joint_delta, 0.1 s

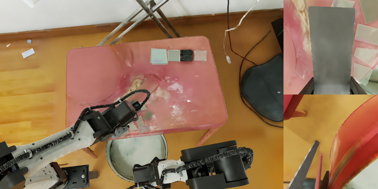R joints 94 112 38 -18 0 -39, -16 -72 -95, -1 -2 -100, 74 68 -2, 4. L joints -59 87 50 -38 -15 5, 194 76 54, 35 -9 -93, -83 -49 -27, 52. Camera 3 -9 856, 33 -3 -94, -11 -99 -1

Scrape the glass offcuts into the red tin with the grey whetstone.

R500500500500500500496 L548541554510550642459
